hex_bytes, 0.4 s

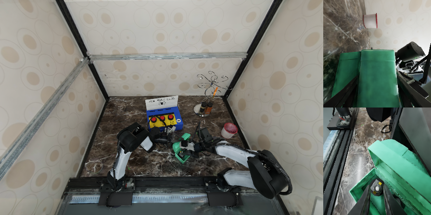R 132 808 311, -75 66 2, 3 0 100, 26. L 119 778 366, 99 5 -12, 4 -100 -5, 76. Camera 883, -1 76 65, 100 1 0

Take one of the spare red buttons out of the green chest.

7FF8058018047FA806B8B8008008008008008004AA
